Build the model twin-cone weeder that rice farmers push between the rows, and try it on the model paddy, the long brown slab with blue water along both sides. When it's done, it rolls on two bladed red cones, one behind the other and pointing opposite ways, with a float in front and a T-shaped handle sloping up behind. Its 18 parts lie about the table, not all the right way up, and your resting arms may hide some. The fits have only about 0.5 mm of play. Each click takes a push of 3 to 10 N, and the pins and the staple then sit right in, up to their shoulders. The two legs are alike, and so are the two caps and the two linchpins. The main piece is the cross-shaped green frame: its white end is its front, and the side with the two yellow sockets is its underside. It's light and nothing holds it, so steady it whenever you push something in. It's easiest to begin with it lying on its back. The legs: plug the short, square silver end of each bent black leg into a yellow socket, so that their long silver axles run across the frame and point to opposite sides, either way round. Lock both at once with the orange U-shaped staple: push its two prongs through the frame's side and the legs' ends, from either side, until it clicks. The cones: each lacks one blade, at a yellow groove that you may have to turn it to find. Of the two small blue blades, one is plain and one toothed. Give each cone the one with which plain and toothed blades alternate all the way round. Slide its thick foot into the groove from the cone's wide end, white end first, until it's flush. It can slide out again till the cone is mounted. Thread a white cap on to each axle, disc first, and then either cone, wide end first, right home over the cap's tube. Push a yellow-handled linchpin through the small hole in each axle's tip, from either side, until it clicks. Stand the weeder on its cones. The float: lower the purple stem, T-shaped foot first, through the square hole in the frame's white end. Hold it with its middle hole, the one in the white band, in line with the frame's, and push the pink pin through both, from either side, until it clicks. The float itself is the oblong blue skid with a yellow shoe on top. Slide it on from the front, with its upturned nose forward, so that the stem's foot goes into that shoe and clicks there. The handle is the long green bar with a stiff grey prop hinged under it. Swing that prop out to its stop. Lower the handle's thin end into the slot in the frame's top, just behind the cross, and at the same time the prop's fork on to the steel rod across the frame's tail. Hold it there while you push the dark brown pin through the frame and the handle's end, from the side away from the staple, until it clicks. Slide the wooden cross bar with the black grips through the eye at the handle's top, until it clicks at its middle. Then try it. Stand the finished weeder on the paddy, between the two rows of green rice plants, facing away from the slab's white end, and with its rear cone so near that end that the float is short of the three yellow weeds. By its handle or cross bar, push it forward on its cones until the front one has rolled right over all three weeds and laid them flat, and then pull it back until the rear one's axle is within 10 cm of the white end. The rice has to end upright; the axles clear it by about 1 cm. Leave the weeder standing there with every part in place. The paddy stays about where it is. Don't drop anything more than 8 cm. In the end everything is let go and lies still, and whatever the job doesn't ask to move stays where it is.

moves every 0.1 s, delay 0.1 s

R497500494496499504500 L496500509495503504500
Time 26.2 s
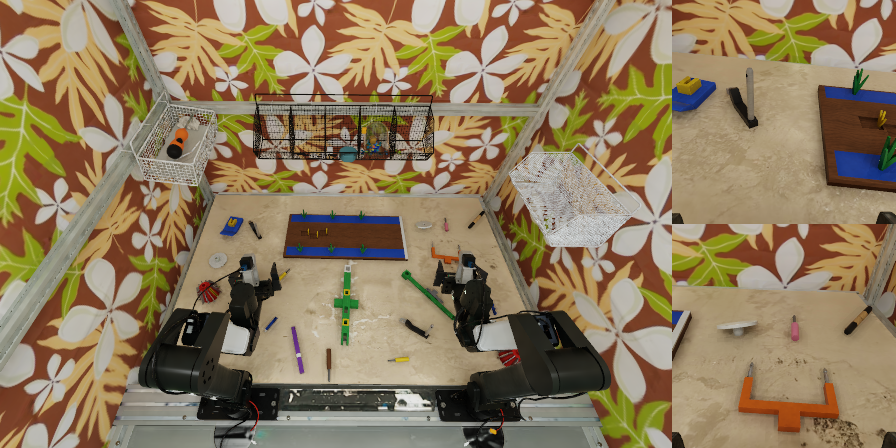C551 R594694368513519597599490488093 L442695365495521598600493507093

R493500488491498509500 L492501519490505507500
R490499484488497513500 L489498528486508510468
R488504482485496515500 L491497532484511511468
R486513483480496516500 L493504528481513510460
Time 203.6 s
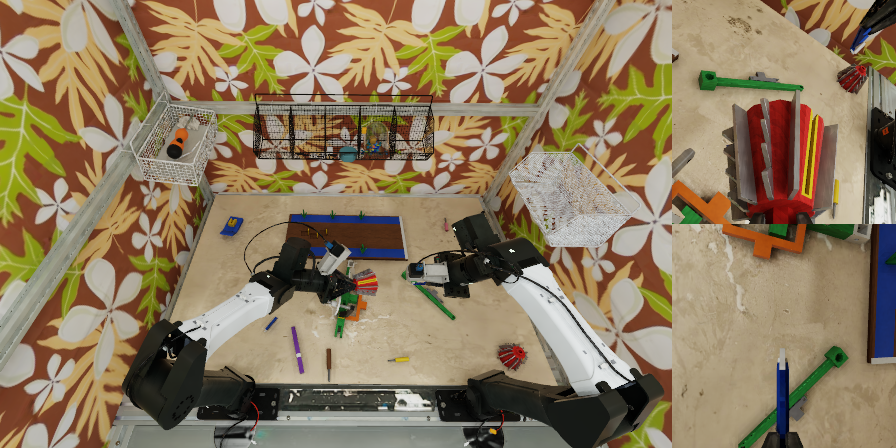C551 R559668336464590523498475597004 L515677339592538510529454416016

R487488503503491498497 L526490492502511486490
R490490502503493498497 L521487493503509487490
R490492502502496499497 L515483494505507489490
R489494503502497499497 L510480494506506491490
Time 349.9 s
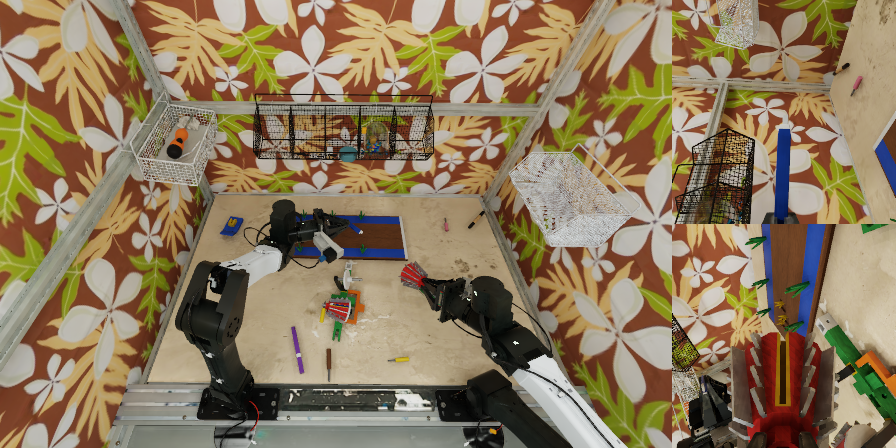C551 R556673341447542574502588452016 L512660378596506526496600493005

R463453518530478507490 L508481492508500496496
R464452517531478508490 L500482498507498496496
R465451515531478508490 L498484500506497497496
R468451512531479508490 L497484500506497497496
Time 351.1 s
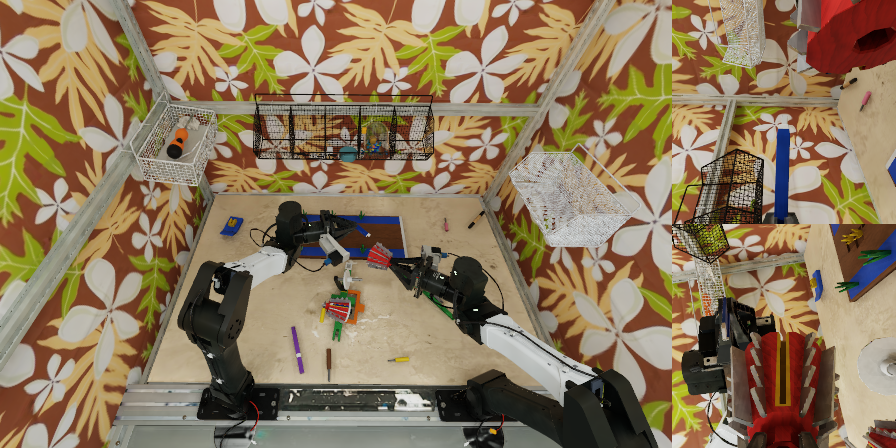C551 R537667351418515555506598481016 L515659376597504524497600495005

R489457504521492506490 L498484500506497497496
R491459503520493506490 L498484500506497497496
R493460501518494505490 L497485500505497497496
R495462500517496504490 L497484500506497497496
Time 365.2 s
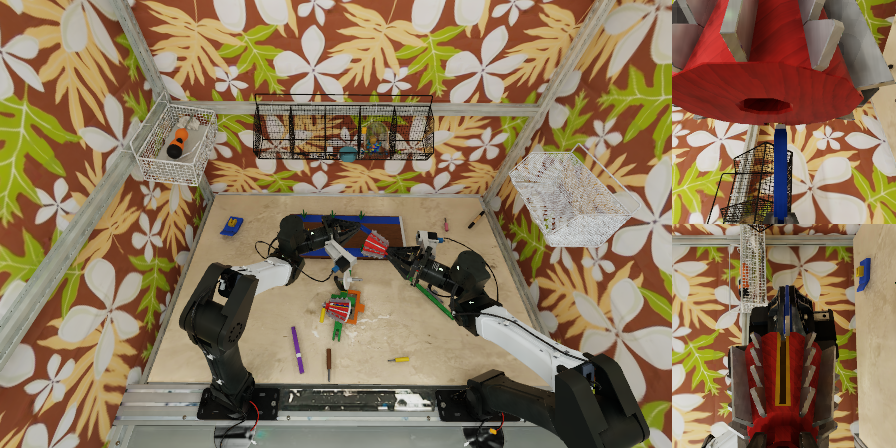C551 R533656352413500550500600500016 L518656373594492532506600505005

L504499495
L504499495
L504499495
L504499495
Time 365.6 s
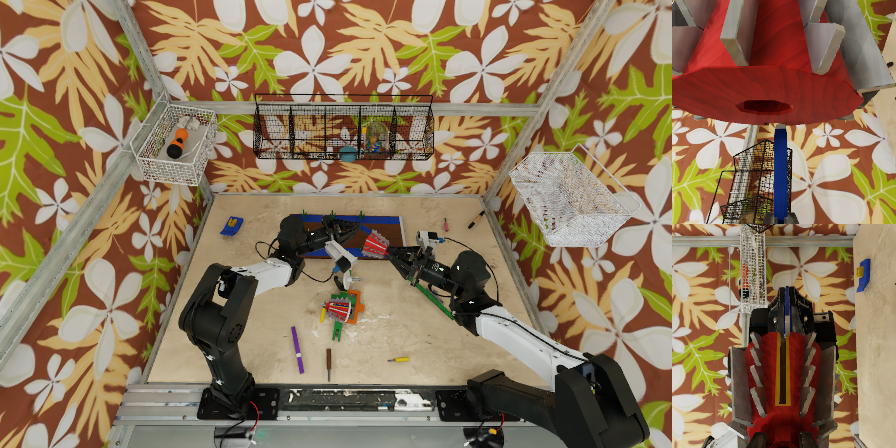C551 R534656352413500550500600500016 L518656373594492533506600505005

L504499495
L504499495
L504499495
L501499498
L499499500
L498499501
L498498501
L497497502
L498497501
L498497502
L498497502
L498497502
L498497502
L498497502
L498497502
L498498502
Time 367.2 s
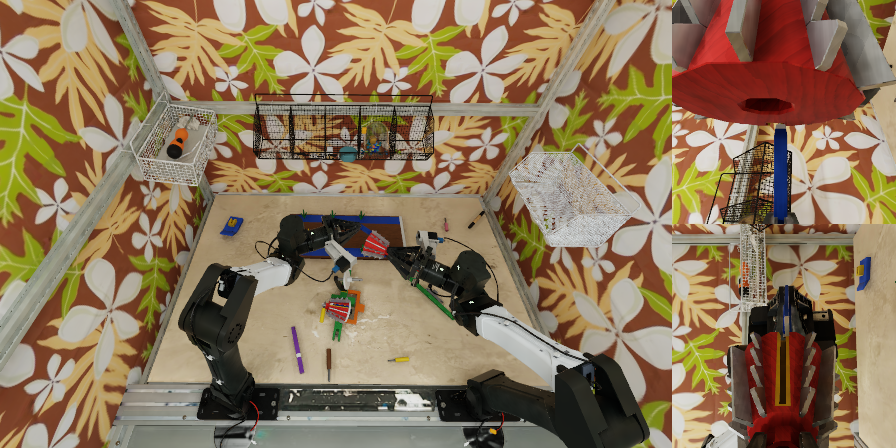C551 R533656352413500549500600500016 L518656372595492529506600506005

L497500505
R501500502 L496501507499497499496
R502501502 L496501508499496499496
R502500502 L496501508499496499496
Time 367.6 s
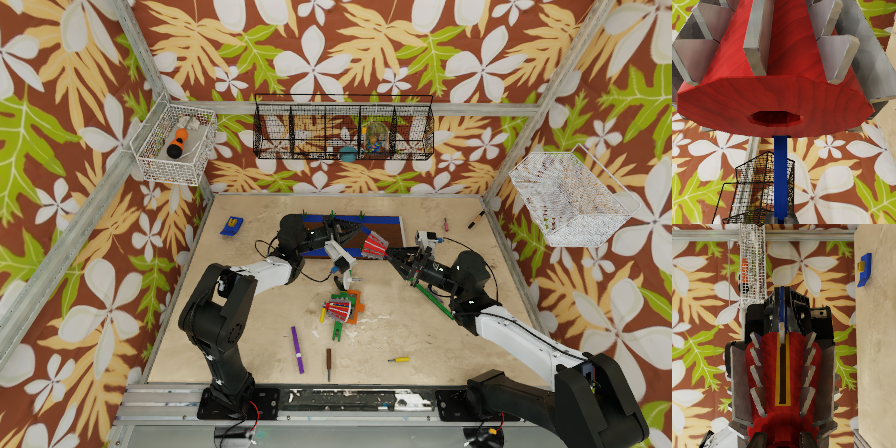C551 R533656352412500548500600500016 L518655372596492528506600506005

R502500502 L496501507499496499496
R502500502 L496501508499496499496
R502500503 L496501508499496499496
R502501503 L496501508499496499496
R502501502 L496501508499496499496
R502500502 L496501508499496499496
R502500502 L496501507499496499496
R501501502 L496500507500496499496
R502501502 L497501507500496499496
R502501503 L497501507500496499496
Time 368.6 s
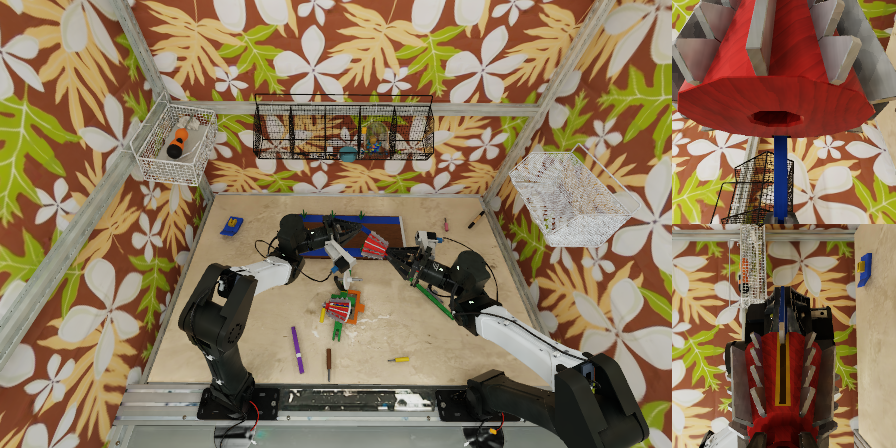C551 R533656352412500548500600501016 L518655372596492528507600505005

R502501502 L497501507500496499496
R502501502 L496501507500496499496
R502501502 L496501507500496500496
R501501502 L499501505500496500496
R502501503 L501501503500496500496
R502501502 L502501502500496500496
R501501502 L503501500500497500496
R501501501 L505501497
L505501496
L506502494
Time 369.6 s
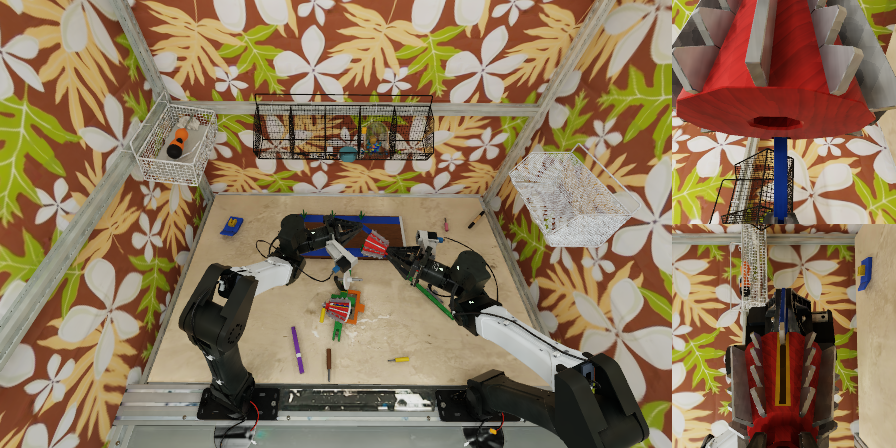C551 R533656352413500549500600501016 L520655372595492529507600505005

L505501494
L503501496501497500496
L503501495501497500496
L505501493501497500496
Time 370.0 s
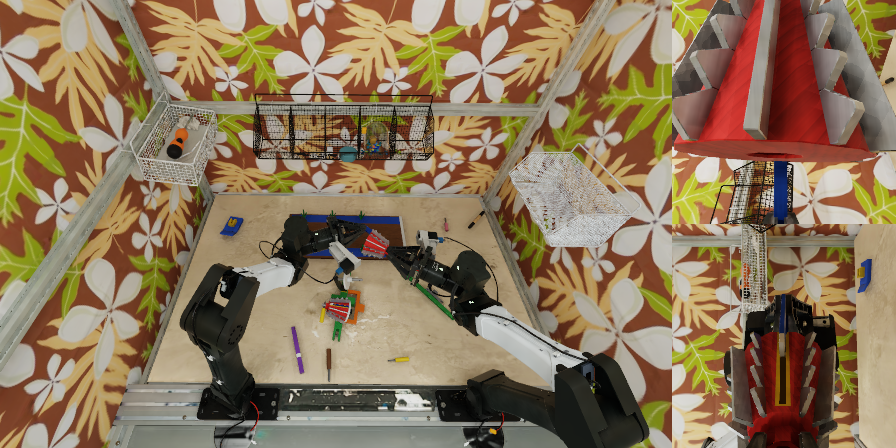C551 R533656352413500550500600501016 L521656371595492529507600504005

L505501492
L507500490
L509499488
R499499499 L510498487
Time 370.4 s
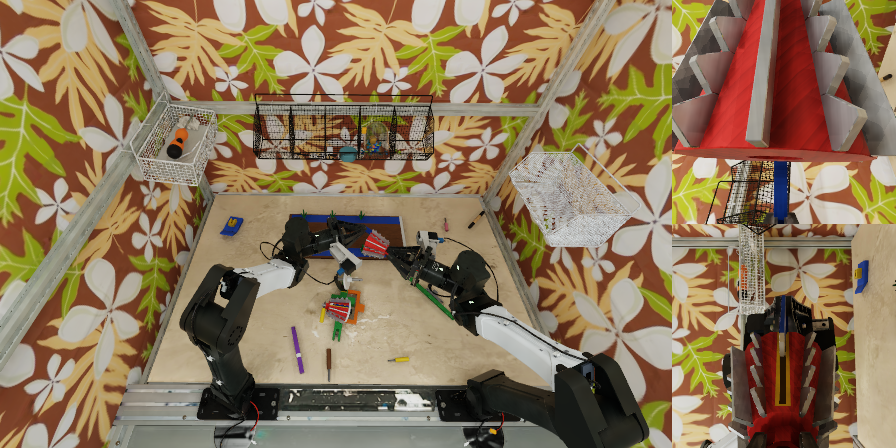C551 R534656353414501551501600500016 L521656371595492531507600503005

R499499498 L511498485
R498499498 L500500500500500500496
R498499498
R498499498
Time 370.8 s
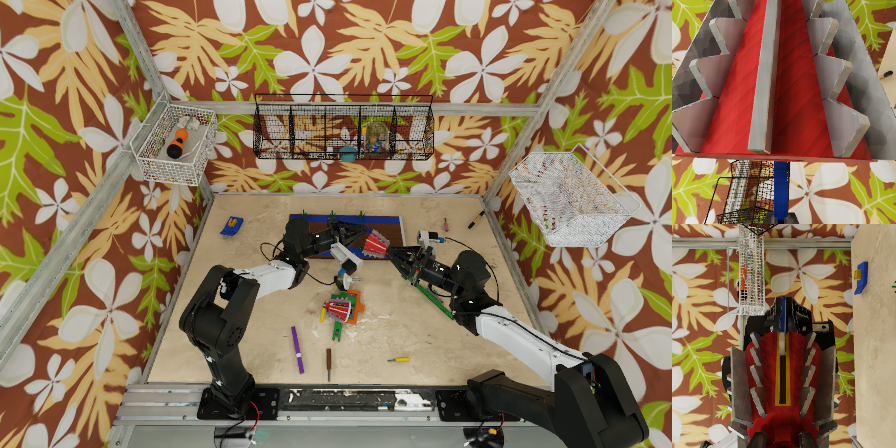C551 R534656353413501550501600500016 L521656371594493532507600503005

R498499499
R499499499
R499499499 L504499500502504501496
R499499499 L506498501503509501496
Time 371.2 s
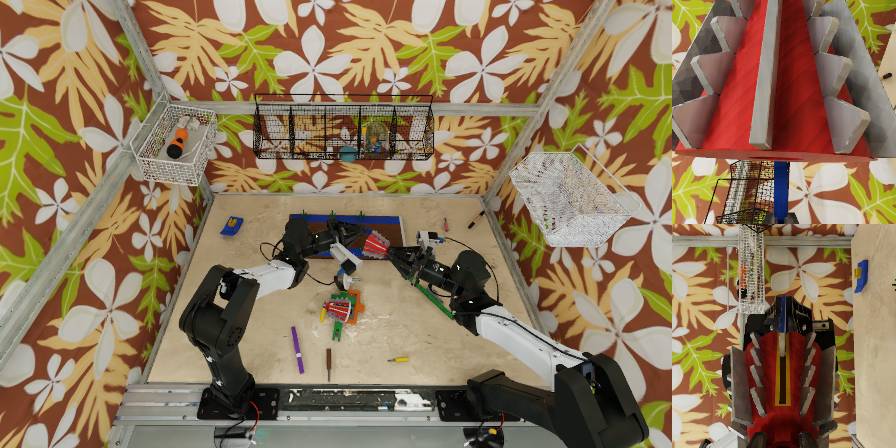C551 R534656353413501550501600500016 L521656371595493531507600503005

R499499499 L506498498504505503496
R498500499 L505498494505500504496
R498500497 L504501492501497501496
R498499497 L505502491497497497496
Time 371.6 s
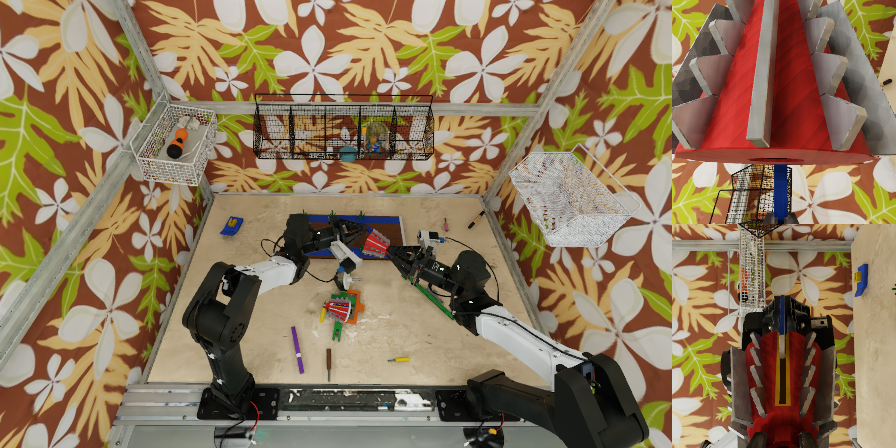C551 R534656353414501551501600501016 L522656371596494528505600505005

R498500497 L507502491498501498496
R498499497 L510500490500506499496
R498498497 L511499488501504500496
R498498498 L512499486501502500496
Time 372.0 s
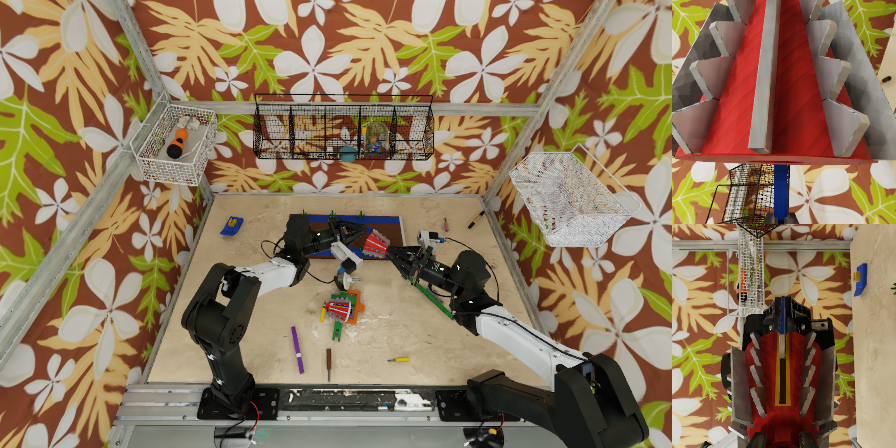C551 R534656353414501551501600500016 L522656371595493529506600504004

R498499497 L511499486
R497499497 L511499487
R497499497 L511499486
R497499497 L510499486
R497499497 L510499486
R497499497 L510499486
R497499497 L510499486
R497499497 L510499486
R497498497 L512499485
R497499497 L513499483
R497499497 L514499482
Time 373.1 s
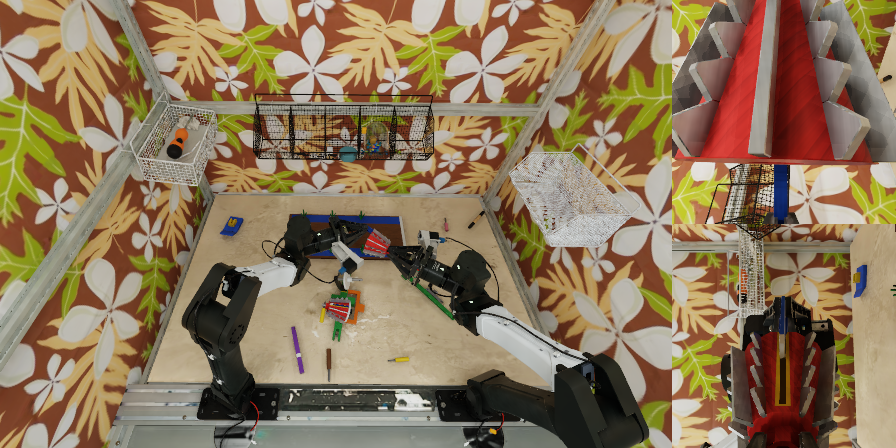C551 R535656353414501552501600500016 L522656372595493530506600503005

R496499497 L515499480502503501496
R496499496 L516499479502503501496
R496499496 L517499477502503501496
R495499496 L517499477502504501496
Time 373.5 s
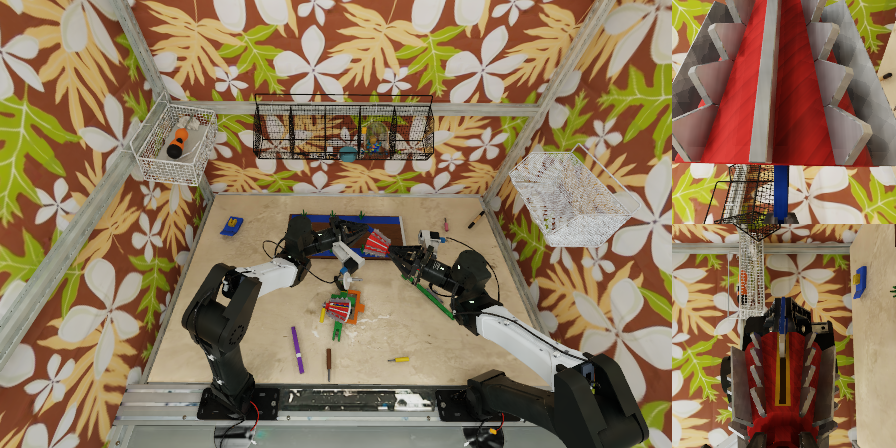C551 R535656354415501552501600500016 L523656372594493532506600503005

R495499496 L516499477502505501496
R495499496 L516499477502506501496
R495499495 L516499476502506501496
R495499495 L516499476502506501496
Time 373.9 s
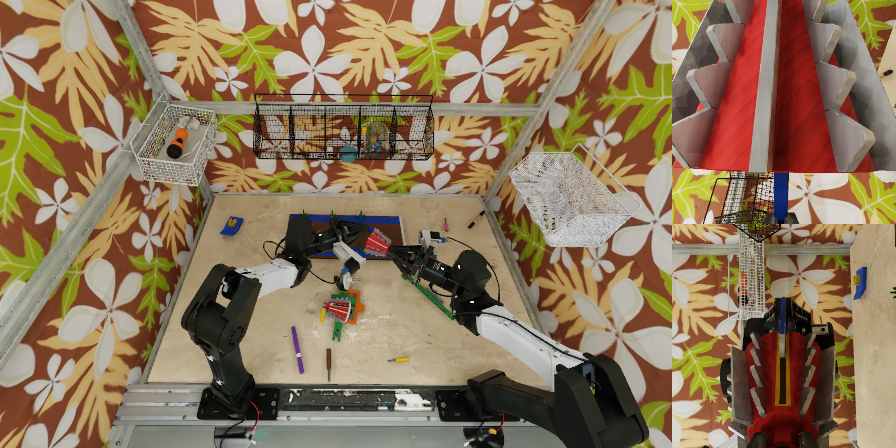C551 R535656354415501552501600500016 L523656372594493534506600503005

R495499495 L516499476502506501496
R495499496 L516500476502506501496
R495499496 L516500477502506501496
R495499496 L517500477503511501496
R495499495 L518500478504515501496
R495499495 L518500478504515500496
R495500496 L518500478504515500496
R494501495499497500490 L517501477503513501496
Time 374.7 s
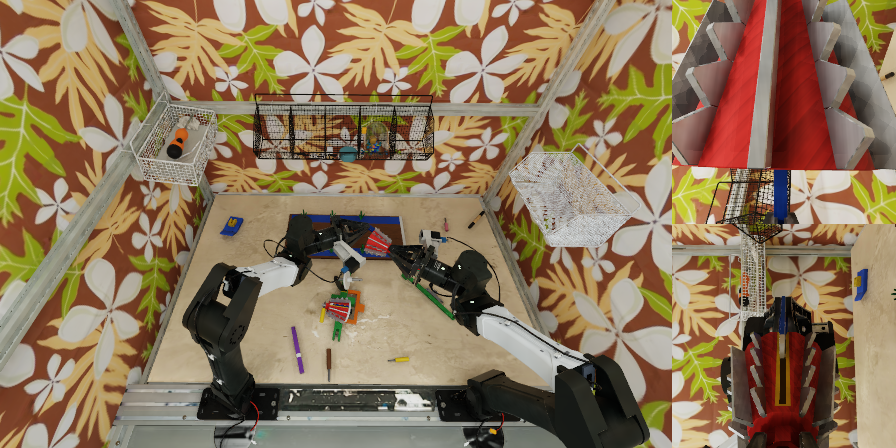C551 R535656354415501553501600501016 L523656372595492531507600504005

R494500495499497500490 L517501476503512501496
R494501495499497500490 L516501477503512501496
R494501495499497500490 L516501477502512501496
R494501495499497500490 L516501477502512501496
R494501495499497500490 L516501477502512501496
R494501495499497500490 L515501479502512501496
R494501495499497500490 L514501482502513500496
R494501496499497500490 L513501485501513500496
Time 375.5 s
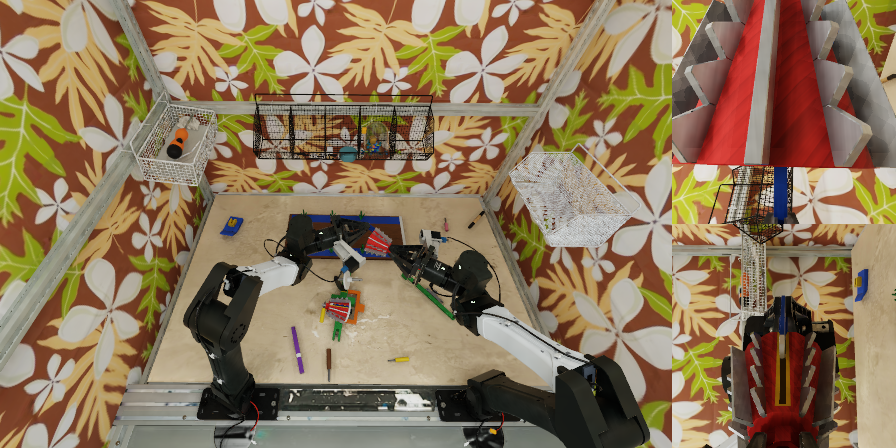C551 R535656354415500553501600501016 L524655372595492530507600505005

R494502495499497500490 L512502485501512500496
R494501495499497500490 L509501489500510500496
R495501496499497500490 L504501496500507500496
R494501496499497500490 L503501499500507500496
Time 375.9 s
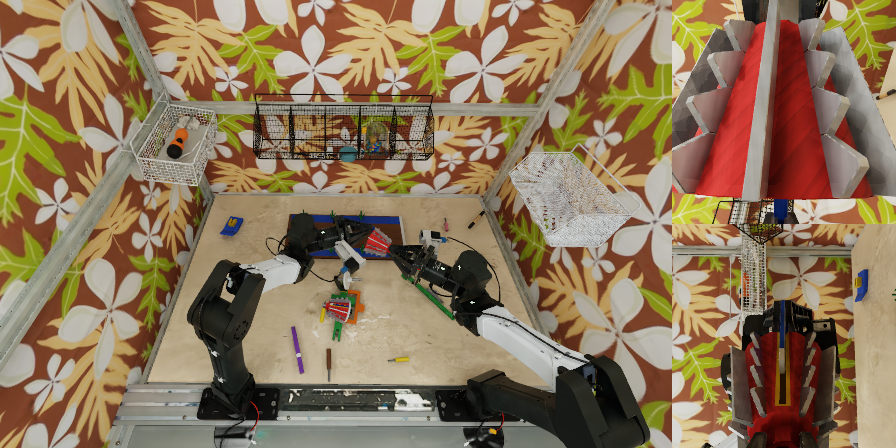C551 R535656354416500554501600501016 L526655371597492523507600505005

R494501495499496500490 L501501498500506500496
R493501494499495500490 L502500495502502502496
R493501493499495500490 L502499492504499504496
R493501493499495500490 L503500490501497501496
